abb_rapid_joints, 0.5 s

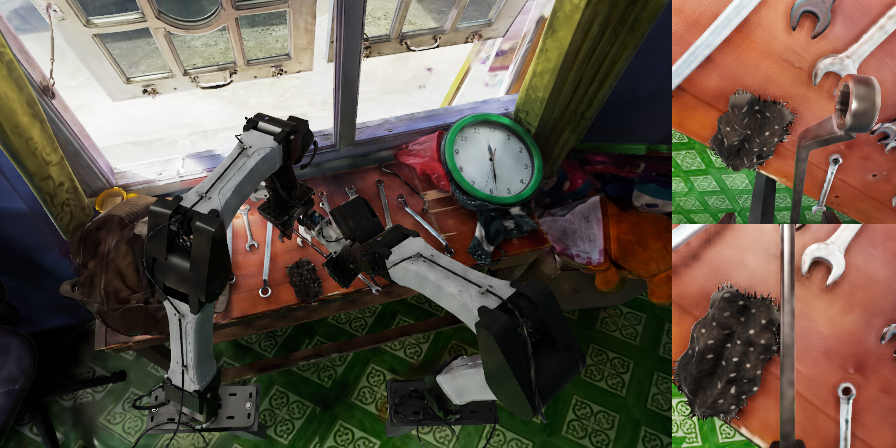R joints 35 82 49 -29 -7 -13, 265 -25 89, 32 36 -88, 75 -66 0, 6. L joints -24 117 106 -85 10 -73, 326 57 129, -16 -11 -98, 76 -65 -5, 40. Camera -99 -10 848, 52 -2 -86, -3 -100 1
T_ROB_R: MoveAbsJ [34.5,81.7,49.0,-29.4,-6.6,-12.7], vmax, fine, tool0;
T_ROB_R: g_MoveTo 6.1;
T_ROB_L: MoveAbsJ [-23.8,117.2,106.0,-84.9,9.7,-73.2], vmax, fine, tool0;
T_ROB_L: g_MoveTo 40.2;

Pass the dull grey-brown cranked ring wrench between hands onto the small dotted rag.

T_ROB_R: g_MoveTo 0.0;
T_ROB_L: MoveAbsJ [-24.4,115.7,95.1,-72.4,9.8,-73.7], vmax, fine, tool0;
T_ROB_L: g_MoveTo 39.5;
